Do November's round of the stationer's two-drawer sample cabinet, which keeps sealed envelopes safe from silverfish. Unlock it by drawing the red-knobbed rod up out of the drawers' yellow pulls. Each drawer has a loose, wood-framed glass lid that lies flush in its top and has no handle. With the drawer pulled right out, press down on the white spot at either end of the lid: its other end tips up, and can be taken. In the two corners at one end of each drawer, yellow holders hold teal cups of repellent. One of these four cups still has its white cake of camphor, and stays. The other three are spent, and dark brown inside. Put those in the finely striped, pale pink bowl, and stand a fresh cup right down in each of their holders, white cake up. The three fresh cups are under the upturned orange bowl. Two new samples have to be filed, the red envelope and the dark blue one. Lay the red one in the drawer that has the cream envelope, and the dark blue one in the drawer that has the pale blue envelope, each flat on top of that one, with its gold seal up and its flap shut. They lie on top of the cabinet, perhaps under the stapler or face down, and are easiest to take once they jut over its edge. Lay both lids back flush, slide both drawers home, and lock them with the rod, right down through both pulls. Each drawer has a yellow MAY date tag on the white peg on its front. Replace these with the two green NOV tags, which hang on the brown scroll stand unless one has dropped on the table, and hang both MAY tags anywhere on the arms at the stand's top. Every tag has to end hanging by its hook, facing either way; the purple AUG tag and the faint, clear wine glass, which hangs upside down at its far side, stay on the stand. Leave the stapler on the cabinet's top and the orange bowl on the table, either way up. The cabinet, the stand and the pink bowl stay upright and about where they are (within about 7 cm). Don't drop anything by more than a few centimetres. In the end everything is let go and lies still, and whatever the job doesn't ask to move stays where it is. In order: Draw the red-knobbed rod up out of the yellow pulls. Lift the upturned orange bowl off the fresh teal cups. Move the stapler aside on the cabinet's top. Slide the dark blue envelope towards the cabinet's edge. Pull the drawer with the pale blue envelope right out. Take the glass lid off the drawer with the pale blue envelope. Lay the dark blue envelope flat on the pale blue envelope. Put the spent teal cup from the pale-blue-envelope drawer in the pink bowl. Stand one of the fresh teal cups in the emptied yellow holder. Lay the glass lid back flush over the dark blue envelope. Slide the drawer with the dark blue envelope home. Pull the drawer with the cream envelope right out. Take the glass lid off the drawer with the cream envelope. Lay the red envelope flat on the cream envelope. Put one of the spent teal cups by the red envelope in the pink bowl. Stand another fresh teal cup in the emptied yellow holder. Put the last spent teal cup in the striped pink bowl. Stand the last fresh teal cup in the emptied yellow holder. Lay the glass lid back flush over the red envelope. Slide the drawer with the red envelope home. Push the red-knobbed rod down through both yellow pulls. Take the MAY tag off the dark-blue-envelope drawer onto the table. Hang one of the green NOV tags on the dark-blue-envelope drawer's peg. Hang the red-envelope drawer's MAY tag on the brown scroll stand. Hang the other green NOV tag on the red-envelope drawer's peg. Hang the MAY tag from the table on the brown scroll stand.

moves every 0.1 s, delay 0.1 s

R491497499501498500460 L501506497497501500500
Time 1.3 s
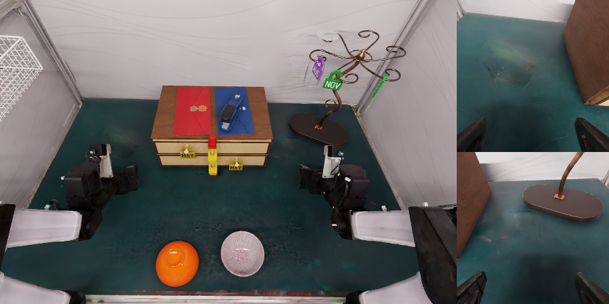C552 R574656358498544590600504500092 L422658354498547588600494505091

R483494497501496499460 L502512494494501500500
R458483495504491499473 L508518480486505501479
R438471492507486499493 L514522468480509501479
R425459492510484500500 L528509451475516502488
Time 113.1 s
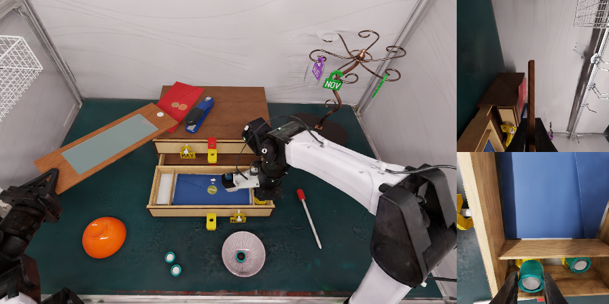C552 R528655332496600505497495600025 L407618325507508599506400507006

R501507499
R501504499
hold
hold
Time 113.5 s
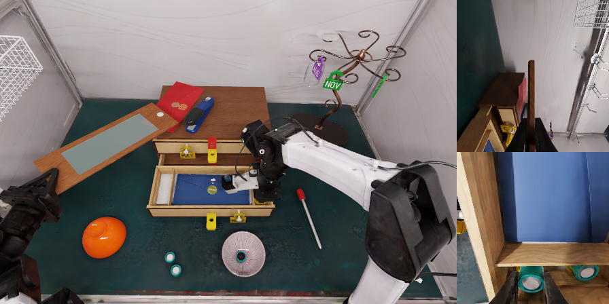C552 R528658331498600503497497600025 L407618325507508599506400507006

hold
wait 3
R501503499499501499490
R501507498498500498490
R502511498497500498490
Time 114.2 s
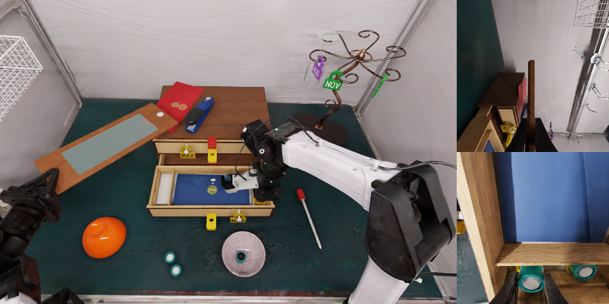C552 R528657332498600503497497600025 L407618325507508599506400507006

R502513498496500497490
R502510498497500498490
R501505499
hold
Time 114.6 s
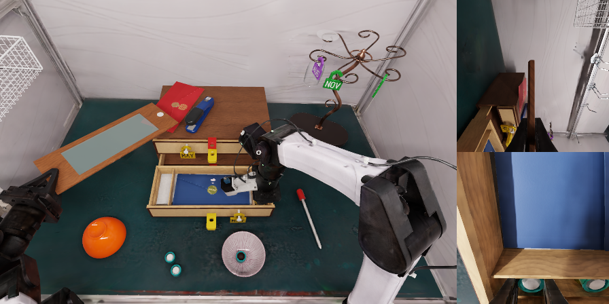C552 R528661331500600500497500600025 L407618325507508599506400507006

hold
hold
R501501500500501500514
R501501500500501500512
R501501500500500500509
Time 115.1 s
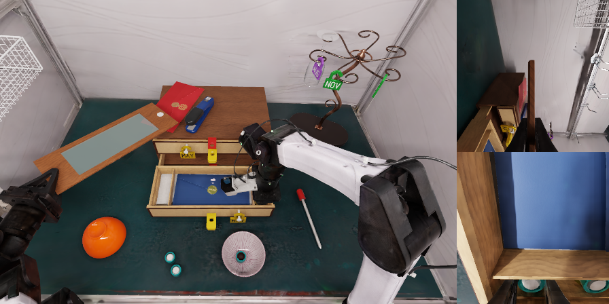C552 R528661331500600500497500600037 L407618325507508599506400507006

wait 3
R501493499502500501500
R501485498503500502500
R504470497503499502493
R507456496503499502493
R507448509501499501486
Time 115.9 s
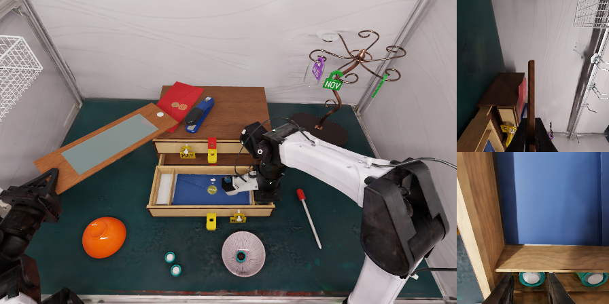C552 R529657331499600501498499600031 L407618325507508599506400507006

R505447522499500499486
R504461522498499498486
R505482513494499496488
R507499496492498495490
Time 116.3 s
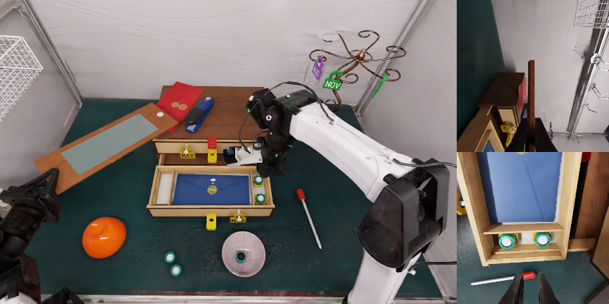C552 R529641341496600506500494600009 L407618325507508599506400507006

R506501493494498496494
R504500493496498497500
R503499496498498498500
R502499498
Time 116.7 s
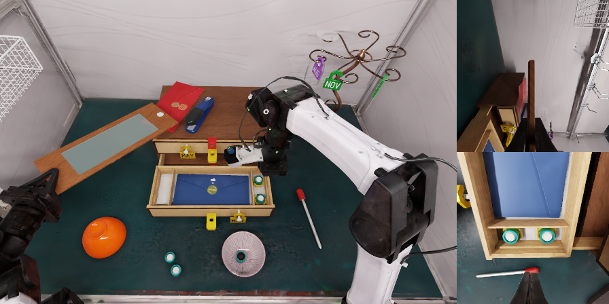C552 R530641340499600501499499600000 L407618325507508599506400507006

hold
hold
hold
hold
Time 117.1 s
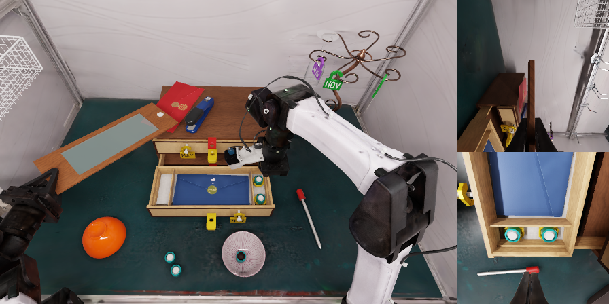C552 R530641339500600500498500600000 L407618325507508599506400507006

hold
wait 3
L504504499499503499495
R500500499 L508507499497505499495
L521513488495513499495
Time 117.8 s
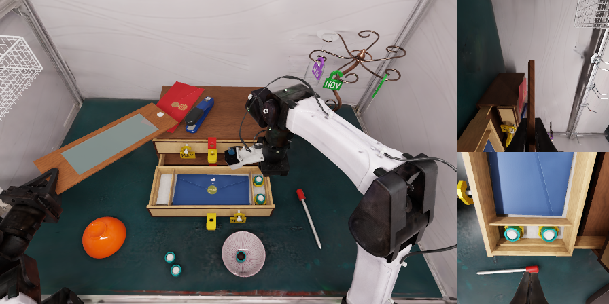C552 R530641339500600500497500600000 L408618325507508599505400507006

L532520477494519499495
L535514462498520504495
L535508452502519509495
L547507467505523515495
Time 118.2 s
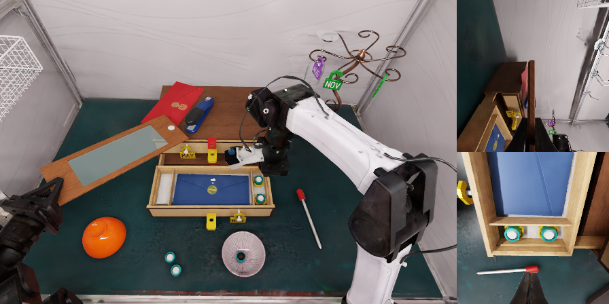C552 R530641339500600500497500600000 L413617315516507598515401504006

L561507487506530518495
L584510514507541513495
L588513530507543508495
L573520548502534504495
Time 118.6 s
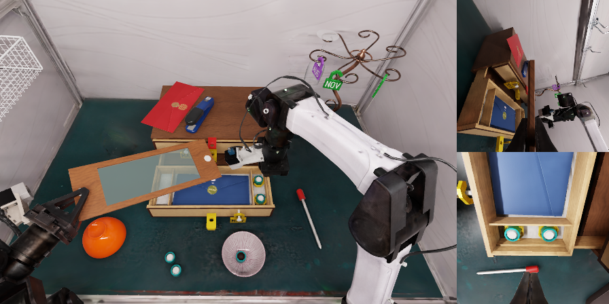C552 R530641339500600500497500600000 L439619315557505582527404488006

L554521562501522504495
L534509566506511505495
L527488563515508505495
L518468549521506504495
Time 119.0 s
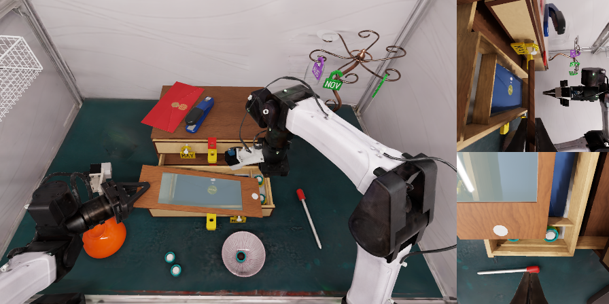C552 R530642339500600500497500600000 L456636332575519563525403500006

L513472535518504503495
L508483516512503502495
L505491506507502501495
L502495502504501501495
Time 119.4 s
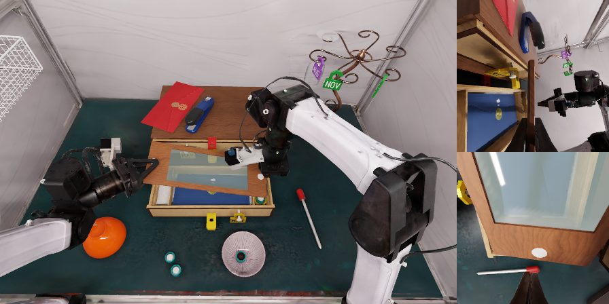C552 R530642339500600500497500600000 L459630341577512563526404487006

L502496501503501501495
L502497501
L502497501
L501497501
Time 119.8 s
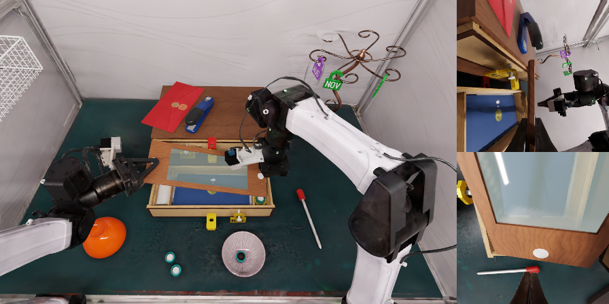C552 R530642339500600500497500600000 L459629341577512563527405485006

L501497501
hold
hold
hold
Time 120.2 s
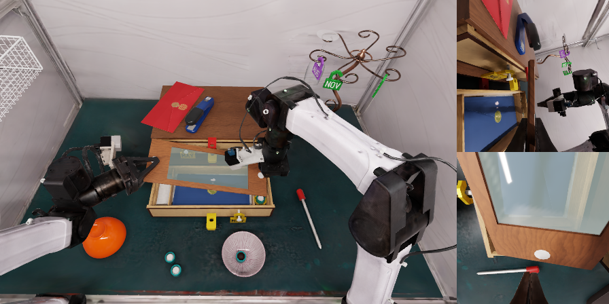C552 R530642339500600500497500600000 L459629341577511563527405484006

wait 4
L501504499
L502508497
L502513496
L502516494500499501495
L501519492
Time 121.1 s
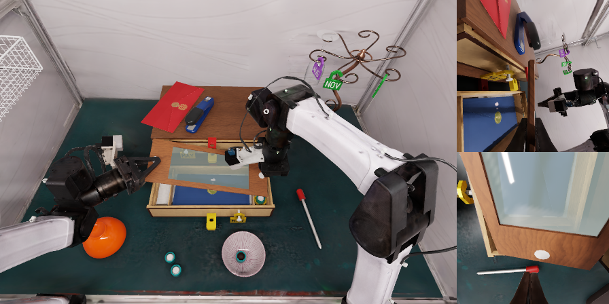C552 R530641339500600500497500600000 L460629342577510562527405482006

L501519492
L499514495
L498510496
L498507497
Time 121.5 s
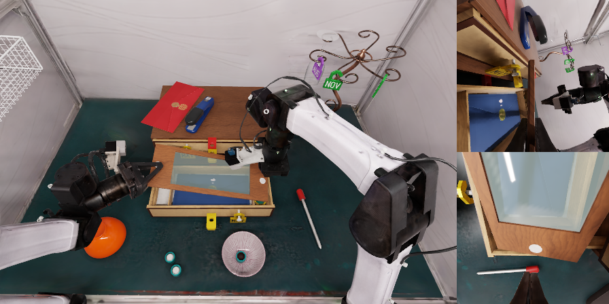C552 R530641339500600500497500600000 L461632340578510562527406482006

L498508496
L498510492498498501495
L498511489497498501495
L499509486
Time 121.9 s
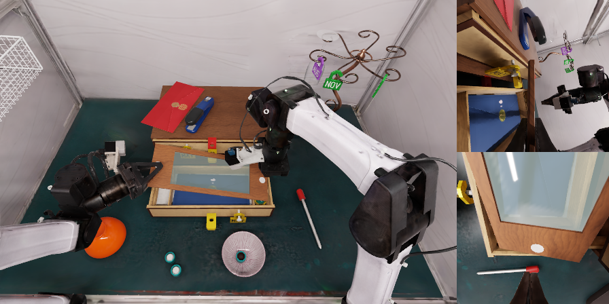C552 R530641339500600500497500600000 L460634339577511563528406483006

L500503486
L499503489496498500495
L499507493492497500495
L499511496488497499495
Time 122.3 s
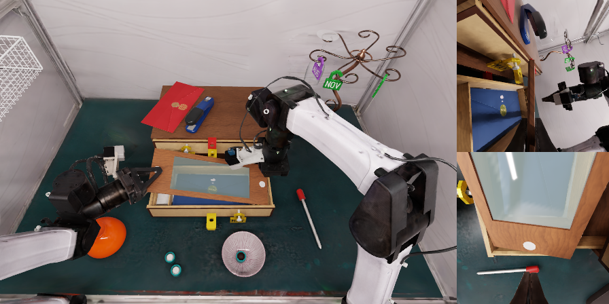C552 R530641339500600500497500600000 L461633337576511563528406482006

L499513498484496499495
L499513499484496499495
L501510499485497499495
L503507500489498499495
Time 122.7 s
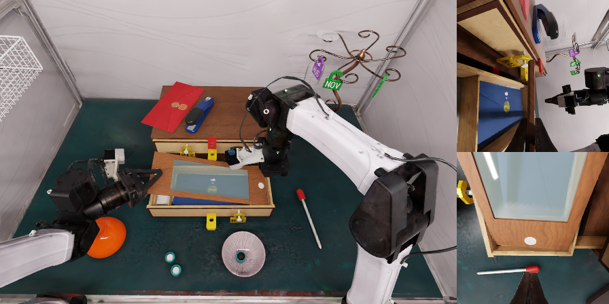C552 R530641339500600500497500600000 L460636337574518565529404494006

L505507501492499499495
L504505500494499499495
L502504500496500499495
L501504500496500499495
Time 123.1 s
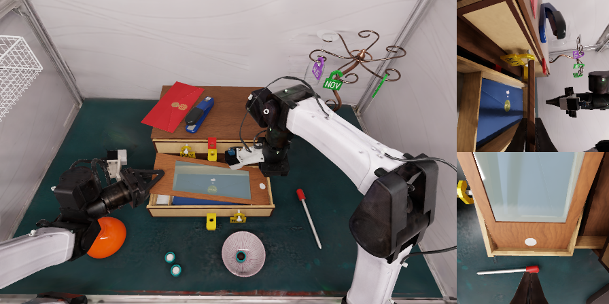C552 R530641339500600500497500600000 L461637337574520565529404498006

L501503500497500499495
L501503500497500500495
L501502500
L501502500
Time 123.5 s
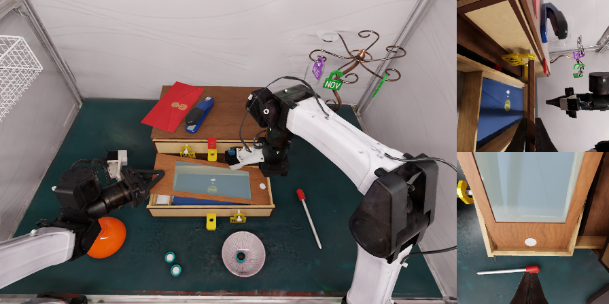C552 R530641339500600500497500600000 L462637337574521564528404499006

L500502499
L500502499
L500502499
hold
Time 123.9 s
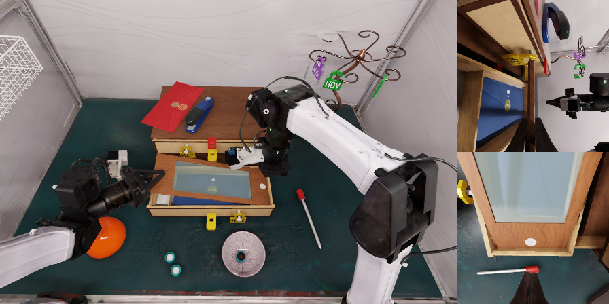C552 R530641339500600500497500600000 L462637337573522564528404500006

hold
hold
R498509504501500501500
R496518507503500502500
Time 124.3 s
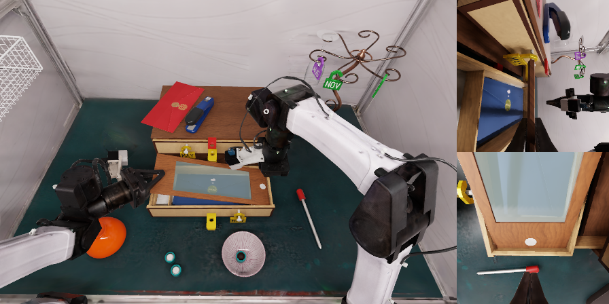C552 R530642339500600500497500600000 L461637337573522564528404501006

R497529505502500501500
R498533503501500501500
R498526504
R497519504
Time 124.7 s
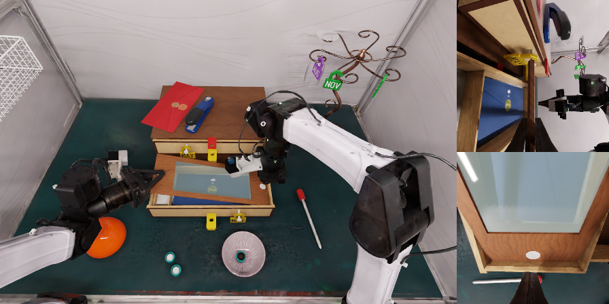C552 R531652338501600498497502600000 L461637337573522564528404501006

R497513505503500502500
R497511503503500502500
R498509502
R498509500
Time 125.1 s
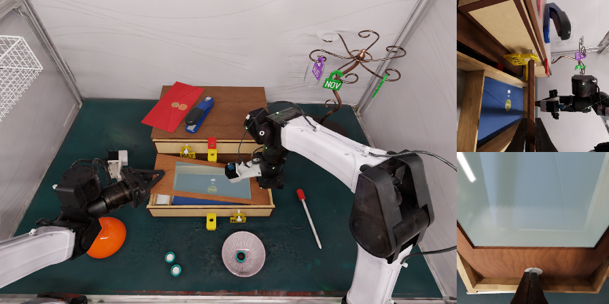C552 R531656338501600499497501600000 L461638337573522564528404501006

R499511499500500500500
R500514497
R501514497
R502514497
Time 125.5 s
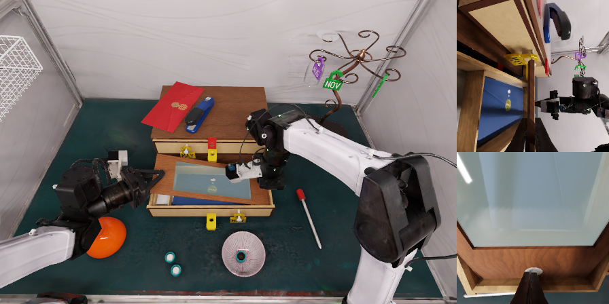C552 R531656338499600502498498600000 L461638337573522564528404501006

R502514497497501499500
R501514496497500498500
R501514496497500498500
R501513496496500498500
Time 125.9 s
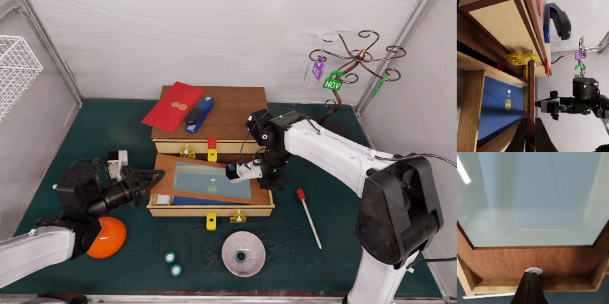C552 R531656338499600503498497600000 L461638337573522564528404501006

R502513497496501498500
R502513497496501498500
R502513497496501498500
R501513496496500498500
R501513496496500498500
R502513497496500498500
R502513497496501498500
R502513497496501498500
R501513496496500498500
R501513496496500498500 L500500499500500500529
R501513497496500498500 L500499499500500500529
R502513497496501498500 L494497494499500499521
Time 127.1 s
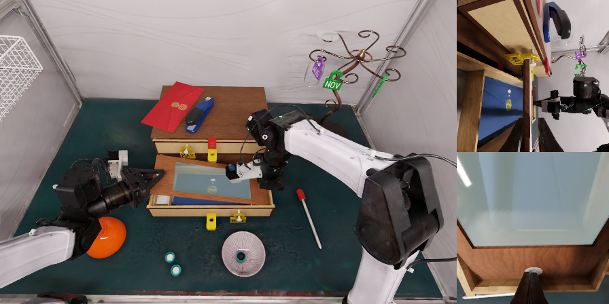C552 R531656338499600503498497600000 L462637336574522563530404499033

R502513497496501498500 L486495491
R502513497497500498500 L476493483497498498500
R501512496497500498500 L468493478496497499500
R501511497497500498500 L468493469492498500506
